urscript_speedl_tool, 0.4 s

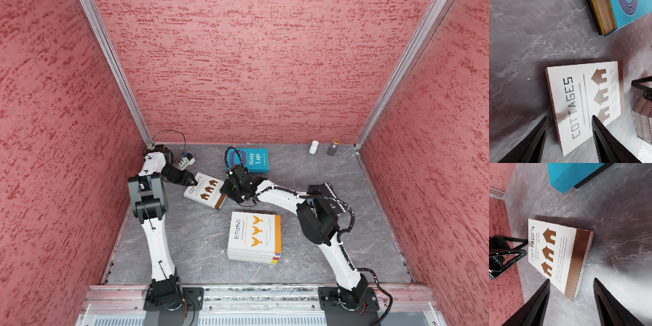R -69 869 541, -49 78 39, 80 58 -14, 58. L -240 884 603, 56 82 11, 76 -46 -46, 60. Camera 925, 1 77 63, 100 -1 0

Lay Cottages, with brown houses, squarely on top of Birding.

speedl(in_tool([0.000, 0.003, 0.003, -0.01, 0.00, 0.00]), a=5) # right
rq_move(96) # right
speedl(in_tool([-0.001, 0.001, -0.001, -0.01, 0.00, 0.00]), a=5) # left
rq_move(86) # left
